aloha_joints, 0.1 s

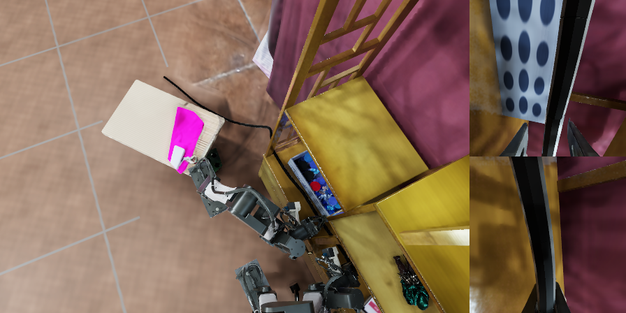R joints -20 88 22 31 -28 -96, 355 -266 435, 84 20 -50, 52 -10 85, 12. L joints -62 124 47 58 -63 -114, 334 -84 444, 99 5 -14, 13 12 98, 39. Camera 6 -12 1526, 13 26 -96, 90 -44 0
[-1.075, 2.164, 0.824, 1.008, -1.101, -1.982, 0.42, -0.357, 1.544, 0.383, 0.549, -0.496, -1.667, 0.13]

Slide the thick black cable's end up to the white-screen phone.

[-1.145, 2.132, 0.767, 1.026, -1.175, -1.985, 0.61, -0.380, 1.551, 0.457, 0.410, -0.517, -1.707, 0.00]
